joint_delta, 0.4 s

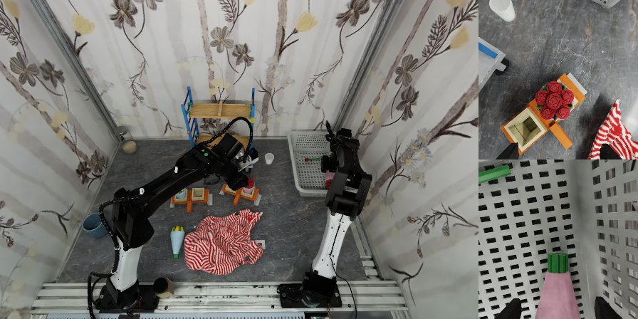R joints -21 137 120 -59 4 -11, 491 -494 53, 21 -14 -97, -19 -98 11, 52. L joints -44 120 117 -56 8 13, 360 -76 190, 28 -45 -85, -87 -50 -2, 62. Camera -123 -67 891, 63 0 -77, -1 -100 0

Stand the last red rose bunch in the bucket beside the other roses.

R497522491518497492501 L500500500500500500501
